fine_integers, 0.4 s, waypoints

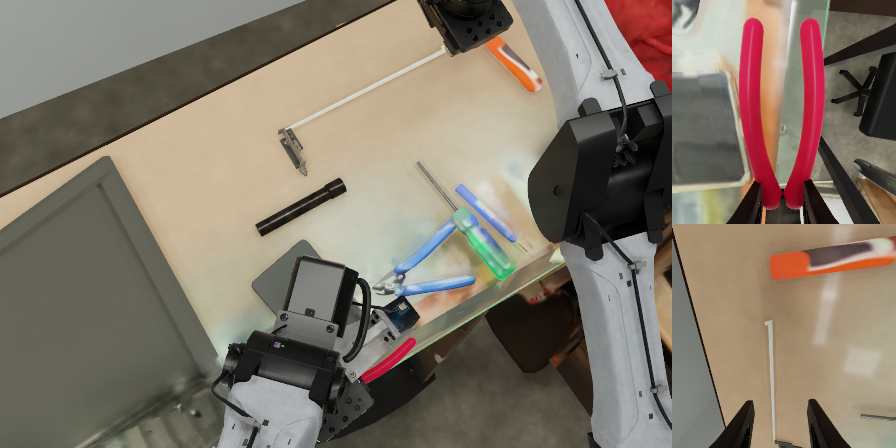R 513 -360 101, 18 -4 -98, -98 0 -18, 40. L 243 -46 23, 2 -20 -98, -100 -9 0, 28. Camera 153 1 775, 31 -18 -94, -51 -86 0
51321,-36012,10059,-21412,21481,-2376,3985,24313,-4578,2341,22144,-20166,2225,2844

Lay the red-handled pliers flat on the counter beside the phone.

51321,-36012,10059,-21334,21562,-2461,3966,25419,-4932,1775,21995,-20054,2383,0
